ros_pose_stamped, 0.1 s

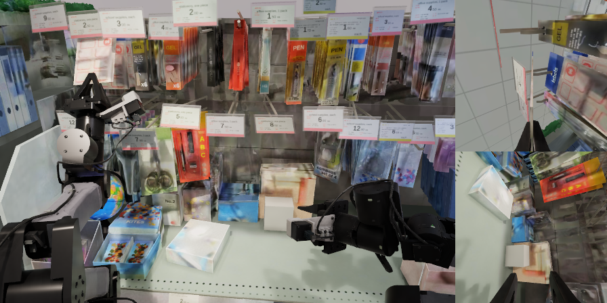R 142 -113 237, 69 68 -26, 35 0 94, 36. L 203 356 520, 56 9 83, 83 -3 -56, 2. Camera -484 -8 642, 92 9 -38, 10 -99 0
right_pose: {position: {x: 0.1416, y: -0.1130, z: 0.2375}, orientation: {x: 0.394, y: 0.688, z: 0.586, w: 0.166}}
right_gripper: {position: 0.0360}
left_pose: {position: {x: 0.2025, y: 0.3563, z: 0.5195}, orientation: {x: -0.240, y: 0.173, z: -0.675, w: 0.676}}
left_gripper: {position: 0.0024}

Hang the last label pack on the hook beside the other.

right_pose: {position: {x: 0.1416, y: -0.1129, z: 0.2375}, orientation: {x: 0.394, y: 0.688, z: 0.586, w: 0.166}}
right_gripper: {position: 0.0363}
left_pose: {position: {x: 0.2113, y: 0.3576, z: 0.5166}, orientation: {x: -0.246, y: 0.174, z: -0.675, w: 0.673}}
left_gripper: {position: 0.0000}
